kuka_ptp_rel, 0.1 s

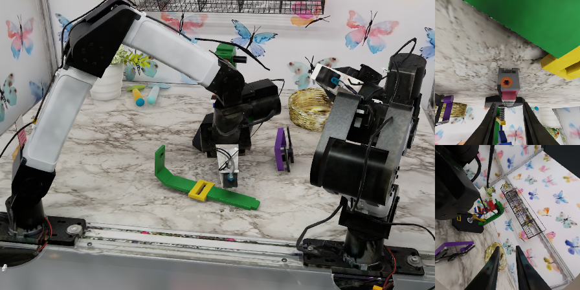R joints -21 40 12 34 -64 -53, 246 -234 246, 72 70 5, 33 -41 85, 25. L joints -64 120 86 -49 -29 104, 259 -29 43, 49 12 -87, -24 97 0, 38. Camera -722 -154 617, 87 12 -48, 14 -99 0

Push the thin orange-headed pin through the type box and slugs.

R: GRIP(24.6)
L: PTP_REL {A1 -0.51, A2 -0.61, A3 0.61, A4 -1.54, A5 -0.03, A6 -0.56}
L: GRIP(38.1)
